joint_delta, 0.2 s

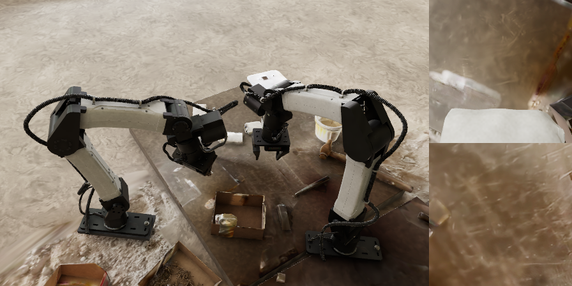R joints 46 95 75 -66 2 38, 218 -100 115, 7 3 -100, 14 -99 -2, 57. L joints -70 75 59 -61 -15 -44, 129 94 135, 32 -12 -94, -41 -91 -2, 56. Camera -579 -34 919, 72 9 -69, 12 -99 0

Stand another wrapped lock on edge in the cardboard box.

R432541556616566351500 L484656692370568318474
